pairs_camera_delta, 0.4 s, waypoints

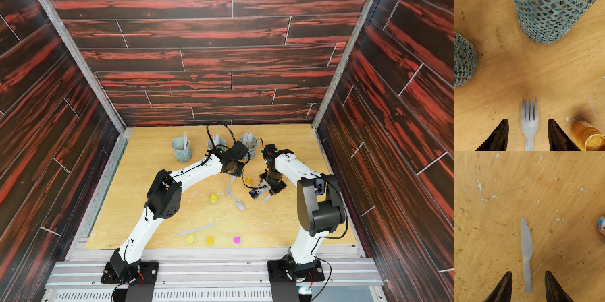R 192 177 902, 2 63 78, -55 -64 54, 35. L 35 87 981, 17 19 97, 94 27 -22, 41. Camera 881, -1 -62 -78

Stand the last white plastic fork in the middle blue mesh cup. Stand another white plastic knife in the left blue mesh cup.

R: position x=+0 y=+34 z=+34 rotation rx=+0.2 ry=-0.6 rz=-0.8 grip=+1 | L: position x=+1 y=+29 z=+34 rotation rx=+0.4 ry=+0.1 rz=-0.2 grip=+1
